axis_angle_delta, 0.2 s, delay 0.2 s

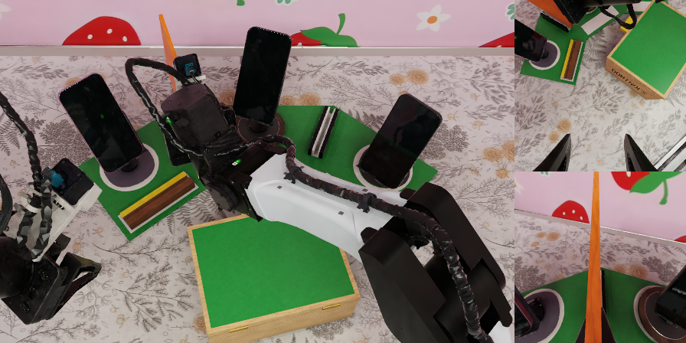R 506 111 116, 82 30 -49, 33 -94 -3, 6. L 233 211 214, 44 -37 -82, -64 -77 0, 51. Camera 6 7 759, 53 0 -85, 0 -100 0

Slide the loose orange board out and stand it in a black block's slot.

right position: -0.1 -0.2 -2.1; rotation: -0.69 0.72 -0.02 2.3; gripper: 0.0
left position: 0.0 0.0 0.0; gripper: 5.0
